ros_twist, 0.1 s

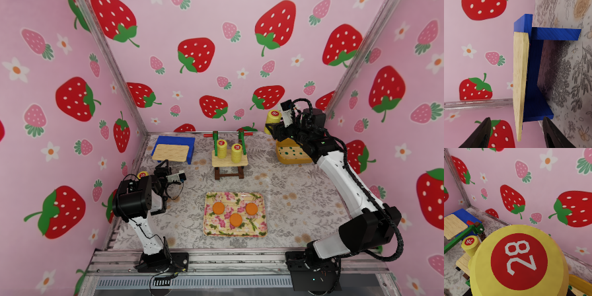R 449 -154 374, 80 50 -32, 53 -85 2, 56. L 423 349 103, 99 -7 -12, -12 -2 -99, 59. Camera -116 63 893, 64 0 -77, -1 -100 0

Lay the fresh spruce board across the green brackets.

right_twist: {linear: {x: 0.000, y: 0.000, z: 0.000}, angular: {x: 0.00, y: 0.00, z: 0.00}}
right_gripper: {position: 0.045}
left_twist: {linear: {x: 0.012, y: 0.029, z: -0.004}, angular: {x: 0.09, y: 0.01, z: 0.00}}
left_gripper: {position: 0.058}
